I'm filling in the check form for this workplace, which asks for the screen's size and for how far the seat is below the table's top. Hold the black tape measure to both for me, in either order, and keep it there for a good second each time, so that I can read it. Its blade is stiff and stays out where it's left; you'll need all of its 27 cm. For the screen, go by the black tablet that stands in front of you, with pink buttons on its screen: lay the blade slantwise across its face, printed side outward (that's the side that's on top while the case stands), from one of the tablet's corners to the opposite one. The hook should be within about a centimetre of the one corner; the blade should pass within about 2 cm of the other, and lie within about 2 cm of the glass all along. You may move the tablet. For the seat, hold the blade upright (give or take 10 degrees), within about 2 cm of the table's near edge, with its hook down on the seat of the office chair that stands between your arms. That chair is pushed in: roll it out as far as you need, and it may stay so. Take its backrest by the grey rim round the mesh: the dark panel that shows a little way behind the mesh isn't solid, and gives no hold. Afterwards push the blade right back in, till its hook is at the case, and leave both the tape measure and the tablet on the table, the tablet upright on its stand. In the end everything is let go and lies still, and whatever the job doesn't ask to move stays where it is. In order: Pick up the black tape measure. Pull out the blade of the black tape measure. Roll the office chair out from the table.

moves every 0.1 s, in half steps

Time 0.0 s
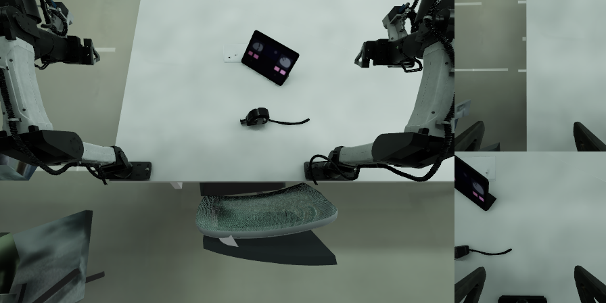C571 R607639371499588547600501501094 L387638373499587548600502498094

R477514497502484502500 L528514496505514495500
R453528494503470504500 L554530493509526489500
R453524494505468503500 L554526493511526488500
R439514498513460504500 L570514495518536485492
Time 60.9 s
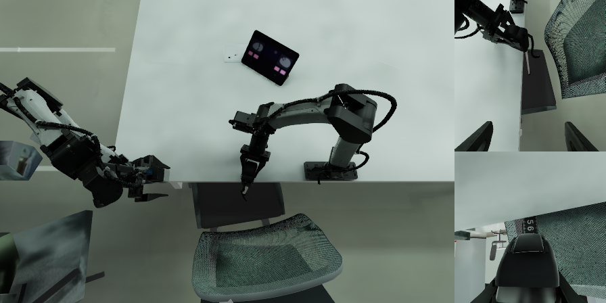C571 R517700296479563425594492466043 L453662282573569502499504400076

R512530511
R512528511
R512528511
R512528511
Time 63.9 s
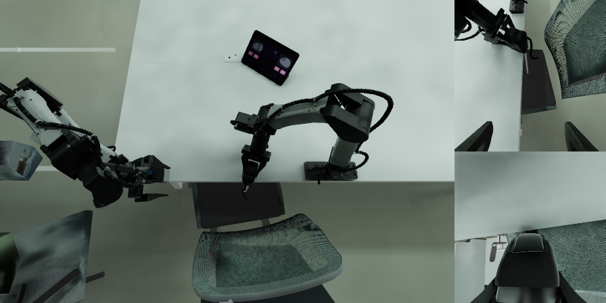C571 R518704297478564426594493466043 L453662282573569502499504400076

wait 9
R500496500
R500490500
R500486500
R500480500
R500480500
R500480500
R500480500
R500480500
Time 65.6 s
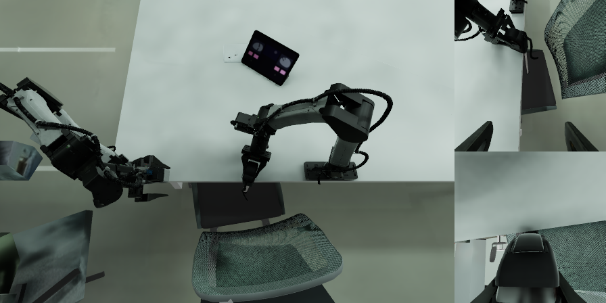C571 R518704297479564426594492466043 L453662282573569502499504400076

R500482500
R496482501
R494482501
R492484501501500506490
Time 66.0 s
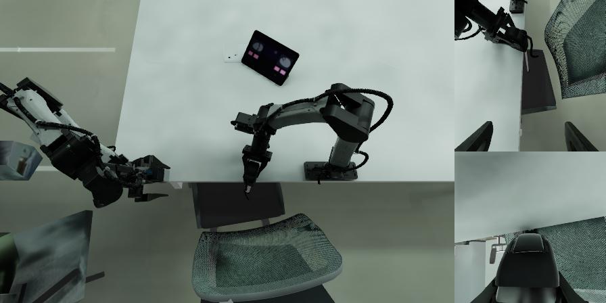C571 R519704297480564426594490466043 L453662282573569502499504400076

R492486501501500506490
R492490501
R494496501
hold
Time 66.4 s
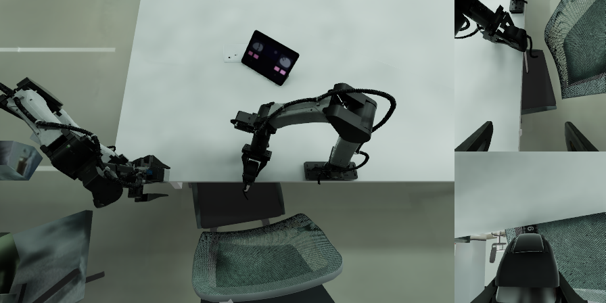C571 R518702297479565427594492466043 L453662282573569502499504400076

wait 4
R502472486 L506498513500494502500
R506446471 L512494529503488504500
R510422458 L516492540501484506500
R511438462 L512488527501490504500
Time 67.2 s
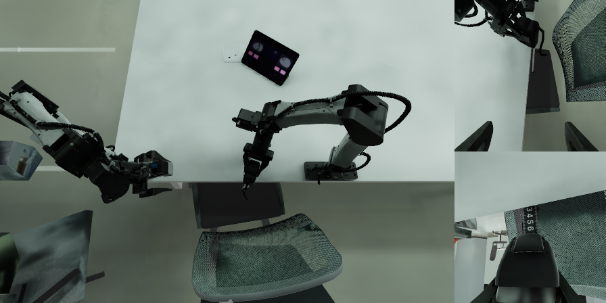C571 R518694295476565428594497466043 L455662287571570509508504400076

R517440476494496501490 L510484527501492504500
R519438491493496505490 L508482531503492506500
R520428497491492509490 L509480539503488506500
R519416506489486526490 L509482549503486510500
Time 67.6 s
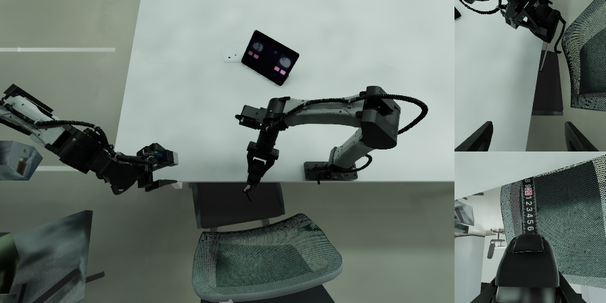C571 R521685294476564427595499468043 L458661293570570515517503402076

R518416512487480536490 L506484558504484512500
R521432507485472540490 L503484566504482514500
R524446501488466542490 L499484565502482514500
R523460489493460541490 L492486564502484514500
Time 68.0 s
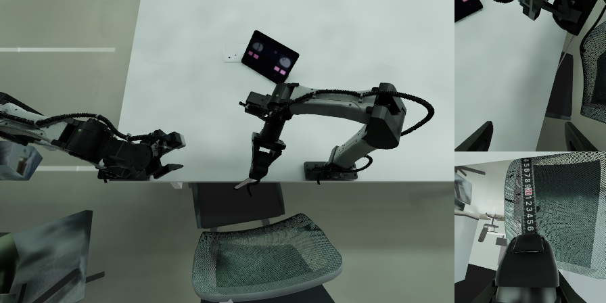C571 R523675297473558423596517479043 L460659304563573525532505405076

R522472485497458539490 L489484564500484514500
R520482483501456536490 L487484564500484514500
R518490485503456534490 L487486564498484514500
R516498488506456529490 L482486563498484514500
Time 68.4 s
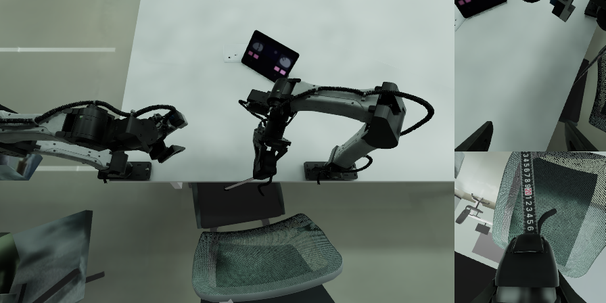C571 R526670296477556420593537500043 L460657317555576534546506411076

R516504488510456527490 L480486563496484515500
R519508489514456526490 L476486562496484513500
R519512489517456524490 L472486562494484513500
R520514487519456522490 L468486559493484511500
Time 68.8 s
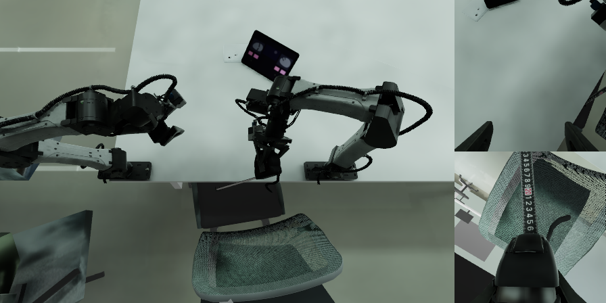C571 R527668296481559421583552519043 L457655329546579540559506420076

R518512487521454523490 L468486559493484511500
R519512491523456523490 L463486555493484509500
R519508493526456525490 L461486556491484509500
R518506496528458525490 L457486554491484509500
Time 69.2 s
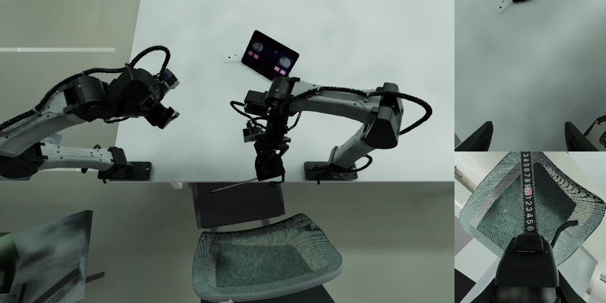C571 R528669295487565425570559539043 L451653341538581545571506430076

R518500496530458528490 L455486553491484507500
R516496498532458530490 L452486547489484508500
R514496500533460532490 L450486545489484506500
R510498503535462532490 L447486543489486506500
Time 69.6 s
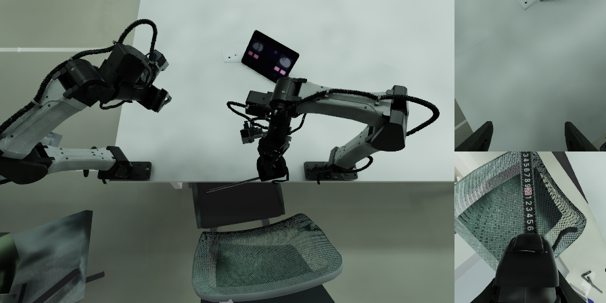C571 R530667295489573432553562558043 L443651352529583548582505442076

R509500505535462532490 L445488540488486504500
R503502508537464535490 L442488536488486504500
R497502510539466537490 L442486534488486502500
R492502513542468541490 L442486530488486502500
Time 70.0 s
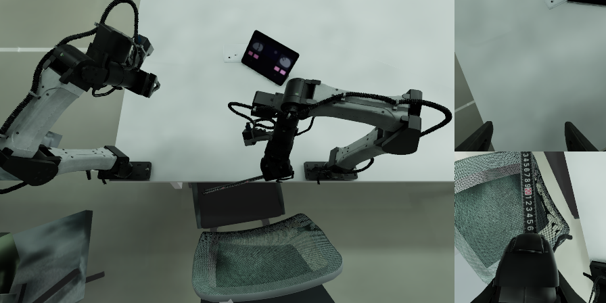C571 R533665294487580442534559573043 L433649362521585548589503455076

R490506515544470540490 L441486528490486499500
R491508523548476538490 L439486524490486499500
R494512531551480535490 L436488523490486497500
R506510556556486525490 L461490509490496499500
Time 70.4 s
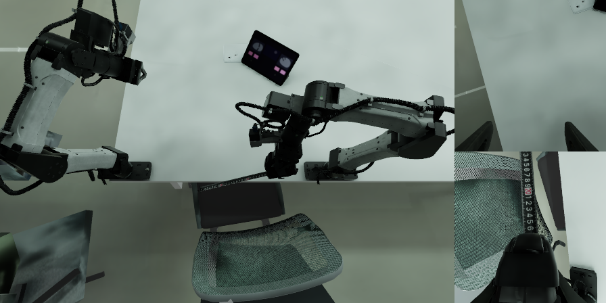C571 R536663295479587455517548586043 L421647369515586549595501469076

R511508579561490520490 L485494496492504499500
R504512572550492511490 L506496485494510499500
R511514581547494504490 L508496485494510499500
R518514590546496496490 L508496485496510499500
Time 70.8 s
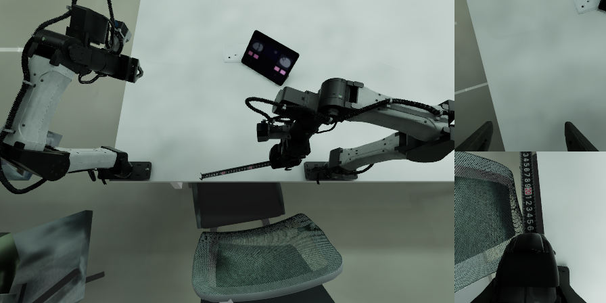C571 R539662303476593471512533594043 L420647369515587548595501469076

R523510594548496496490 L506496485496510499500
R528508599547494492490 L507496489496508501500
R528506603545490490490 L505496491
R531508611543490486490 L501498496
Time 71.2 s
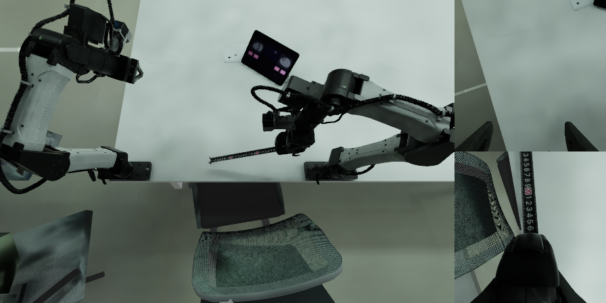C571 R545663314480597485513518597043 L421646368516587546594500466076

R518508590537490489490
R510526587536488481490 L500504500
R500542591537488475490
R495544585535490475490
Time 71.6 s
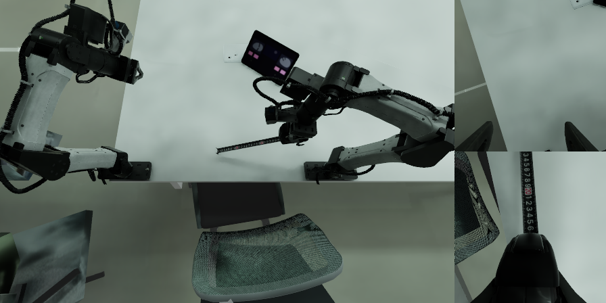C571 R548665323487599493510508599043 L421646367516588546594500466076

R466546573529494476490
R437544557526496480490
R408544549522496483490
R423538543522498487490
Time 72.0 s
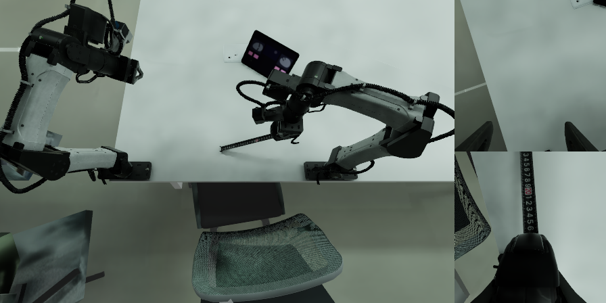C571 R541670326495600496507505600043 L421646367516588546594500466076

R425538540520502487490
R422538537518504487490
R408542537518504483490
R430542534518502485490
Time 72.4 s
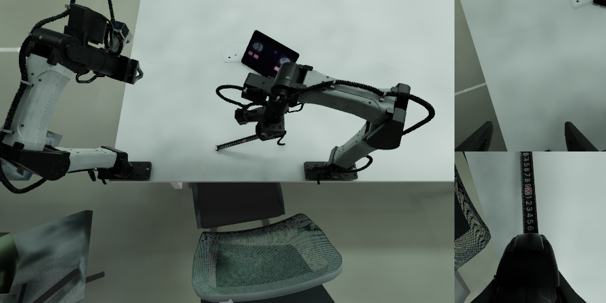C571 R529673328499600495507505600043 L421646367516588546594500466076

R434548531518502485490
R434552531518502485490
R417560531518502483490
R439556528518502483490
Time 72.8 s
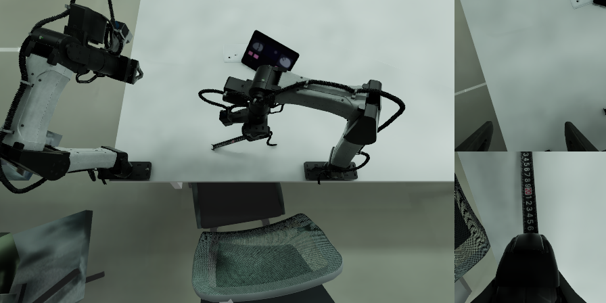C571 R518677328501600495507505600043 L421646367516588546594500466076

R445564528518502481490
R445568528518502481490
R433580529519502479490
R453574527520502481490
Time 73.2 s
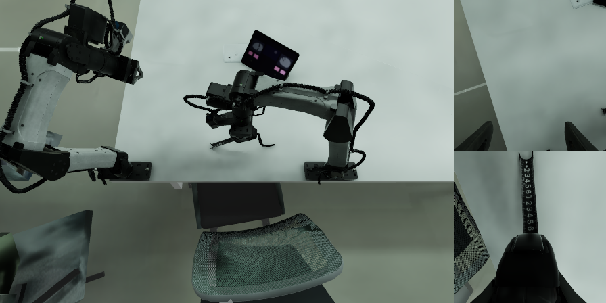C571 R508683329503600495507505600043 L421646367516588546594500466076

R461574525520502481490
R469574526520500481490
R465578527520500481490
R471578526520500481490
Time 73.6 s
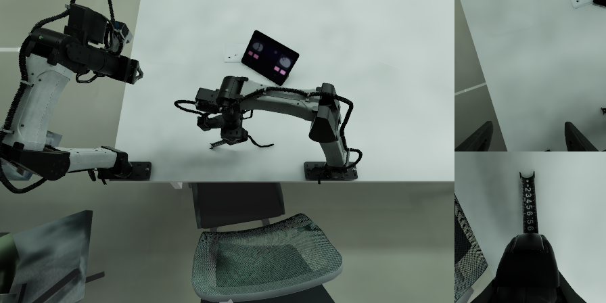C571 R501688329504600494507505600043 L421646367516588546594500466076

R481570527520500481490
R487568526520500481490
R492566527520502481490
R496564527520502481490
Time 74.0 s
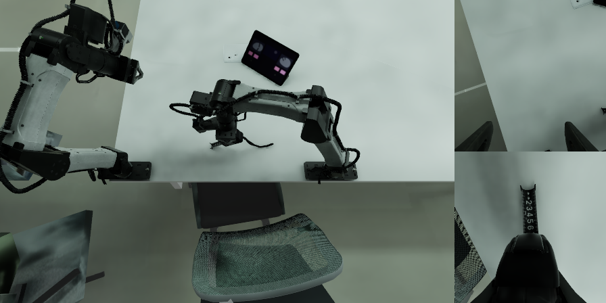C571 R497691329505600494507505600043 L421646367516588546594500466076

R498564527520502481490
R498566527520500481490
R497566525520500481490
R498568527520500481490
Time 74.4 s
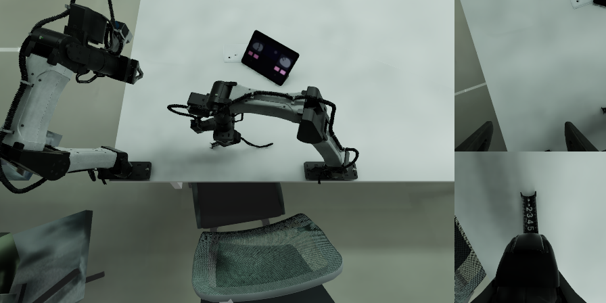C571 R495692329505600494508505600043 L421646367516588545594500466076

R502564526520500481490
R505560525520500481490
R507558525520500481490
R509556525520500481490
R509556525520500481490
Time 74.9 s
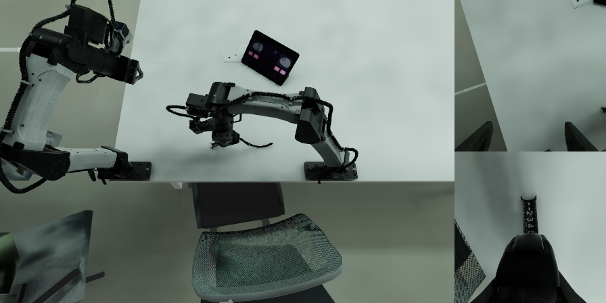C571 R494693329505600495507505600043 L421647367516588545594500466076

R510556527520500481490
R511552525518500481490
R517540524516500482490
R517522520512500486490
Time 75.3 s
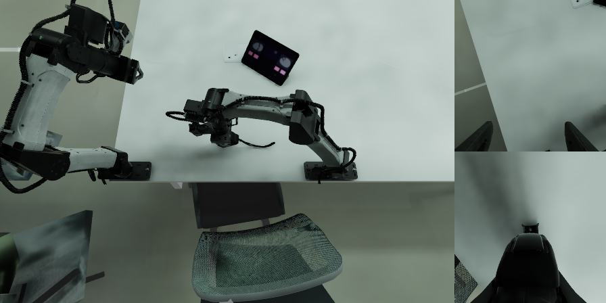C571 R494700331511599499508500600043 L421647367516588545594500466076

R514504514509500493490
R509494509506500497490
R508492503
R506494499
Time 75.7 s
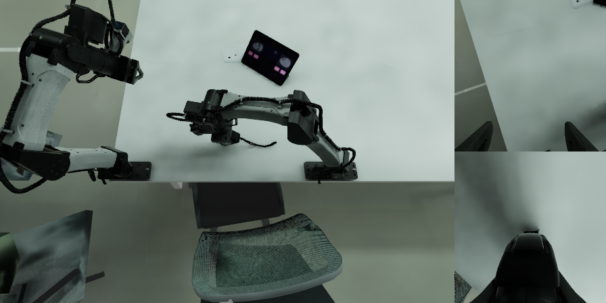C571 R495701333513599503508496600043 L421647367516588546594500466076

R504494497
R504494497
R502492498
R502492498
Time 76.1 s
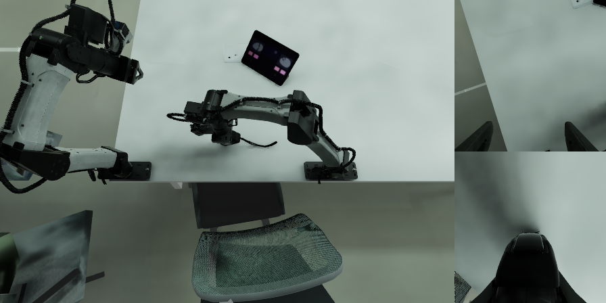C571 R496702333514599503508496600043 L421647367516588546594500466076

R500492498
R500490498
R498490498
R498490498
R498490498
R498490498
R498490498
R496490499
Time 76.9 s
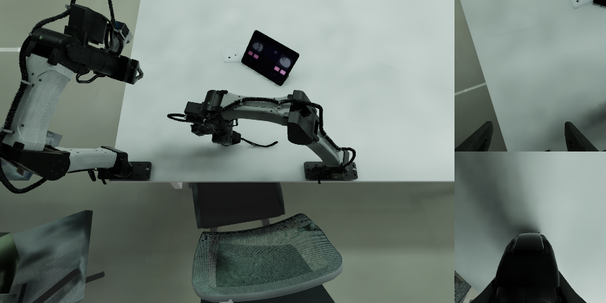C571 R496702333515599503508496600043 L421647367516588546594500466076

R496490499
R492494499
R488498500
R484504500
R480506499
R476510499
R472514500
R472522500
R471530498
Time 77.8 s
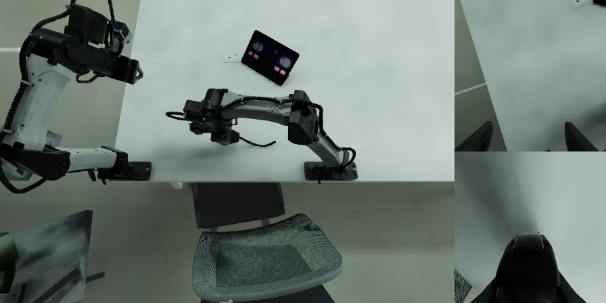C571 R494700333512599504508495600043 L421647367516588546594500466076

R473540498
R473544498
R477544495
R481538494
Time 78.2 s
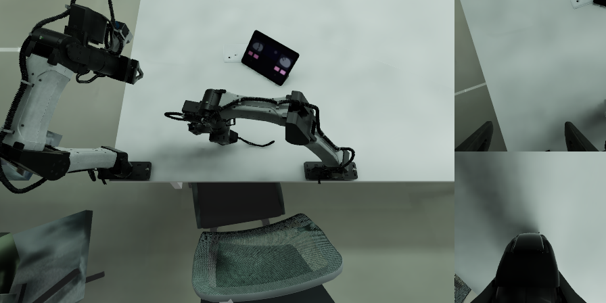C571 R493701333512599504508495600043 L421647367516588546594500466076

R481534494
R481532494
R481532494
R483532494
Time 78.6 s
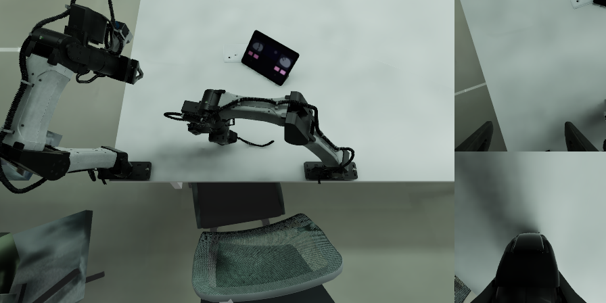C571 R492702333512599504508495600043 L421647367516588546594500466076

R487530494
R491526495
R491526495
R500500500
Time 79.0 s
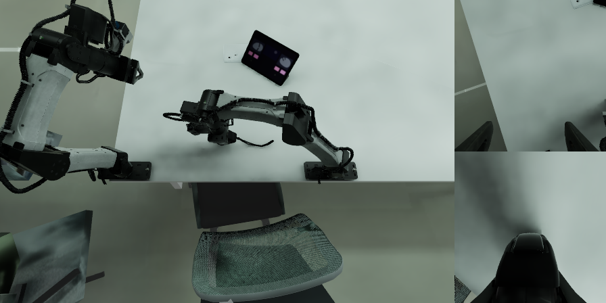C571 R492702333513599503508496600043 L421647367516588546594500466076

hold
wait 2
R502470500501500510490
R506440499501500520490
R488442502502500532490
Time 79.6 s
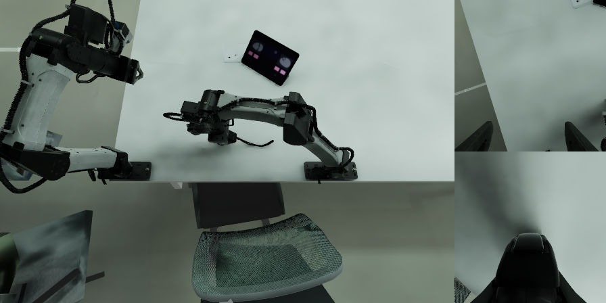C571 R492702333512599503508496600043 L421647367516588546594500466076

R468442504502500542490
R443440510503500552490
R423436514504498560490
R416432518505498564490
